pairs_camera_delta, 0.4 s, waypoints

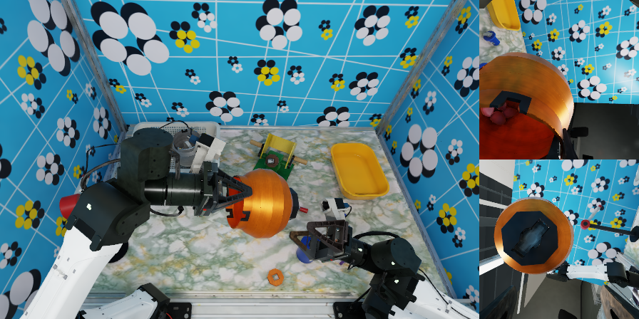R 140 161 595, -92 -38 -8, -26 45 85, 85. L 11 60 495, 95 8 30, 30 -48 -82, 4. Camera 876, 2 -62 -78

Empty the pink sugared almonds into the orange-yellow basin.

R: position x=+2 y=-42 z=-20 rotation rx=+1.2 ry=-1.6 rz=+9.7 grip=+1 | L: grip=-4
